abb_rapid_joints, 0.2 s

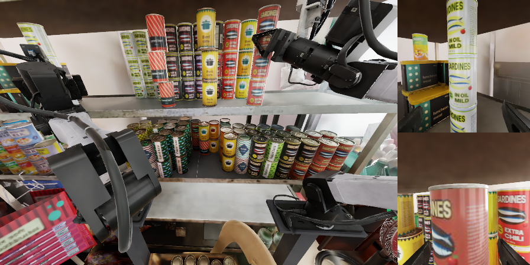R joints 25 41 50 14 -12 7, 232 -162 488, 73 57 39, 63 -78 -3, 76. L joints 55 29 30 19 12 -4, 173 499 404, 69 63 35, 68 -74 0, 91. Camera -245 6 425, 89 7 -46, 6 -100 -4
T_ROB_R: MoveAbsJ [25.4,41.0,49.5,14.4,-11.6,7.2], vmax, fine, tool0;
T_ROB_R: g_MoveTo 76.4;
T_ROB_L: MoveAbsJ [55.3,28.6,30.3,18.8,11.9,-4.5], vmax, fine, tool0;
T_ROB_L: g_MoveTo 90.7;

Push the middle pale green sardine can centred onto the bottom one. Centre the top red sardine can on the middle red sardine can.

T_ROB_R: MoveAbsJ [25.5,42.2,52.0,8.4,-12.5,4.4], vmax, fine, tool0;
T_ROB_R: g_MoveTo 63.9;
T_ROB_L: MoveAbsJ [55.7,28.4,31.1,19.1,12.8,-4.4], vmax, fine, tool0;
T_ROB_L: g_MoveTo 91.6;
